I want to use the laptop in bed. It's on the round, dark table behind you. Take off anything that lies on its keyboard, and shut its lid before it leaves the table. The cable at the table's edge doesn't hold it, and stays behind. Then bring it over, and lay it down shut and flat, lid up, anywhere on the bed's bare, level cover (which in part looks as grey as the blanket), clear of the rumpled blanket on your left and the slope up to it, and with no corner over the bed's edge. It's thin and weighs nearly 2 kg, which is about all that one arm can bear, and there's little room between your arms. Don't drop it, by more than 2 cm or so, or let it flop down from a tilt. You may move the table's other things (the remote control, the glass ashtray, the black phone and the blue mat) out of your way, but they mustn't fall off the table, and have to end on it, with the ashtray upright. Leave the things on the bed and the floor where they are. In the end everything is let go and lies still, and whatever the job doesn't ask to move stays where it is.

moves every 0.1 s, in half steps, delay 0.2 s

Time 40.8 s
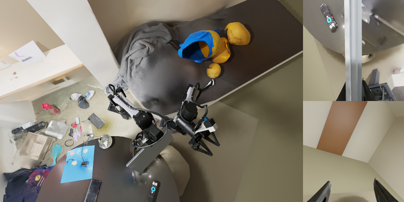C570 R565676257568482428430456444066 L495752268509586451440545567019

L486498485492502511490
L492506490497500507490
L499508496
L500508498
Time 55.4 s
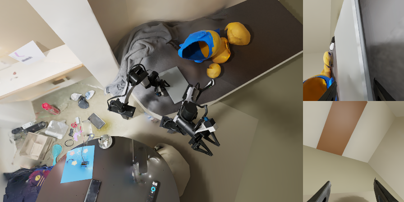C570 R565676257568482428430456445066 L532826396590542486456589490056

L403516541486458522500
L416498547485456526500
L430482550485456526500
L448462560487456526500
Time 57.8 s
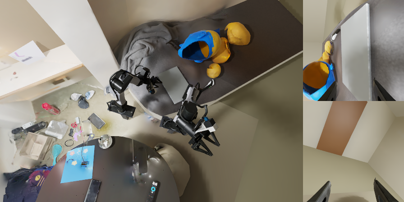C570 R565676257568482428430456445066 L515809398587550498451584477056

hold
hold
hold
hold
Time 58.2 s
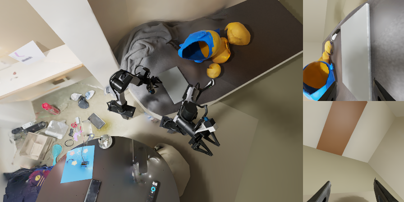C570 R565676257568482428430456445066 L515809398587550498451584477056

hold
hold
hold
hold
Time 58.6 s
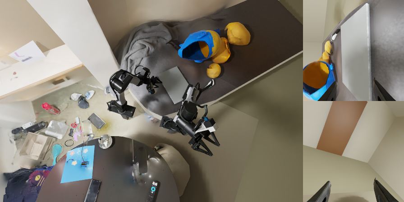C570 R565676257568482428430456445066 L515809398587550498451584477056

hold
hold
hold
hold
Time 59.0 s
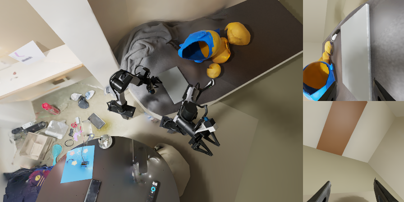C570 R565676257568482428430456445066 L515809398587550497451584477056

done
